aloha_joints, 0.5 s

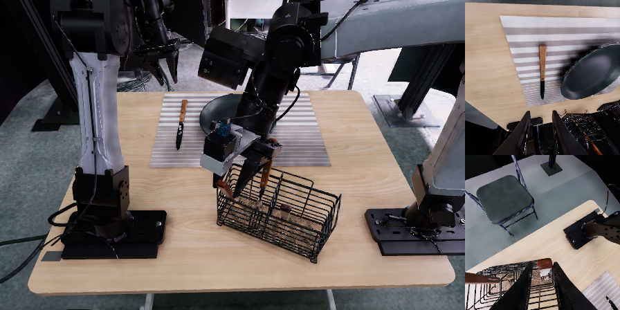R joints 78 100 86 -60 -36 -67, -16 81 179, -52 35 -78, 51 86 4, 34. L joints -7 123 114 -93 11 -4, 358 235 126, -24 -17 -96, 0 -98 18, 34. Camera -284 80 552, 67 -1 -75, -1 -100 1
[-0.114, 2.151, 1.982, -1.623, 0.199, -0.071, 0.36, 1.353, 1.749, 1.504, -1.044, -0.620, -1.171, 0.35]

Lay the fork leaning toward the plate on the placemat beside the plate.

[-0.114, 2.151, 1.982, -1.623, 0.199, -0.071, 0.36, 1.352, 1.745, 1.506, -1.040, -0.625, -1.170, 0.22]
